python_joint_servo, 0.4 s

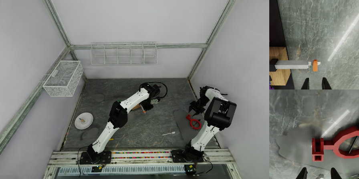R joints -25 112 84 -74 -8 28, 289 -417 73, -15 21 -97, -81 -58 0, 35. L joints -48 140 138 -87 -2 19, 319 -42 100, 2 1 -100, -92 -39 -2, 20. Camera -114 58 871, 64 -2 -77, -2 -100 1
right.servo_j([-0.429, 1.957, 1.460, -1.299, -0.133, 0.495])
right.gripper.move(0.035)
left.servo_j([-0.841, 2.452, 2.409, -1.513, -0.036, 0.336])
left.gripper.move(0.020)

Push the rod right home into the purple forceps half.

left.servo_j([-0.850, 2.451, 2.412, -1.511, -0.050, 0.337])
left.gripper.move(0.019)
